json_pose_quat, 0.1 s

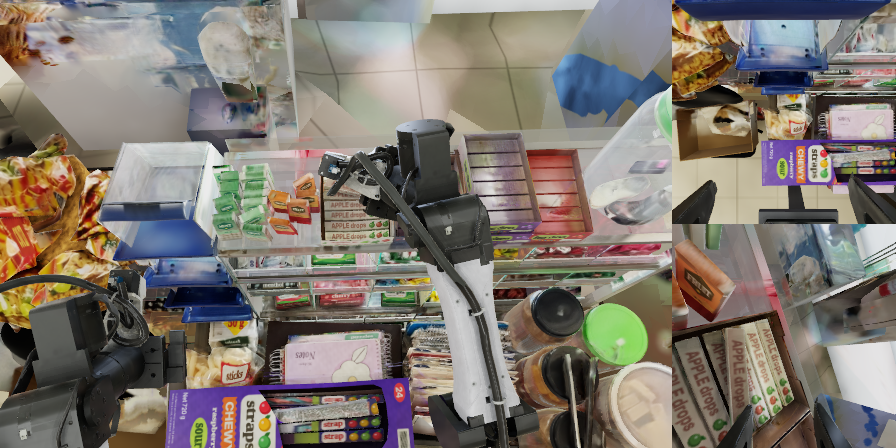R 521 -73 489, 68 33 -65, 73 -33 60, 41. L 274 255 449, 44 1 -90, 0 -100 -1, 92. Camera 140 -11 1132, 41 -1 -91, -3 -100 -1
{"right": {"position": [0.521, -0.073, 0.489], "rotation": [0.093, 0.707, 0.572, 0.405], "gripper": 0.041}, "left": {"position": [0.274, 0.255, 0.449], "rotation": [0.004, -0.974, 0.001, -0.228], "gripper": 0.092}}

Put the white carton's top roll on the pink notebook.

{"right": {"position": [0.510, -0.051, 0.492], "rotation": [0.004, 0.686, 0.581, 0.437], "gripper": 0.044}, "left": {"position": [0.274, 0.254, 0.449], "rotation": [0.004, -0.973, 0.001, -0.229]}}
